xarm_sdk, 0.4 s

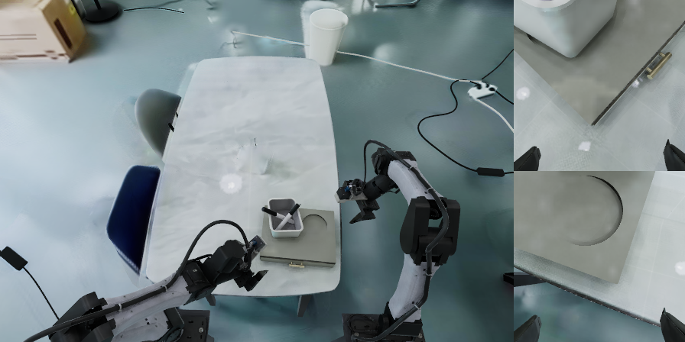R 361 -231 86, -15 55 -83, 97 26 0, 91. L 185 71 77, 43 -57 -70, -79 -61 2, 91. Camera -91 36 981, 55 3 -83, 2 -100 -2
right.set_servo_cartesian([360.5, -230.8, 86.2, 179.8, -34.4, 105.3])
right.set_gripper_position(842)
left.set_servo_cartesian([185.5, 71.2, 76.5, 178.5, -45.5, -51.1])
left.set_gripper_position(844)

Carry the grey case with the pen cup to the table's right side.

right.set_servo_cartesian([360.7, -233.4, 91.4, 179.1, -34.5, 105.2])
right.set_gripper_position(849)
left.set_servo_cartesian([194.7, 69.9, 91.1, 179.8, -48.3, -50.6])
left.set_gripper_position(850)
